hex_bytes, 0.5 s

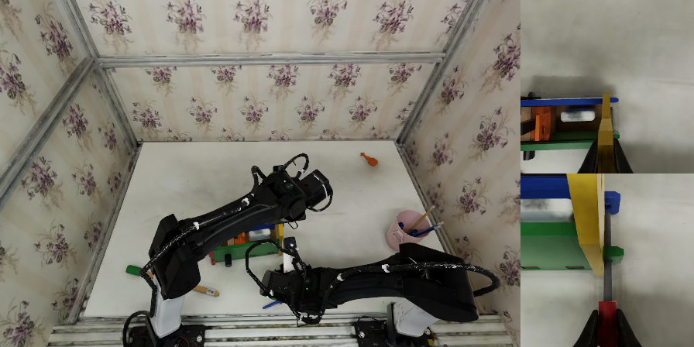R 84 834 335, -10 69 72, 99 -2 15, 17. L 58 686 435, -6 86 50, 99 -1 14, 12. Camera 875, 0 77 64, 100 0 0

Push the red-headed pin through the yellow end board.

8897FC86C7DC7F2809FB1800800800805804807FFF
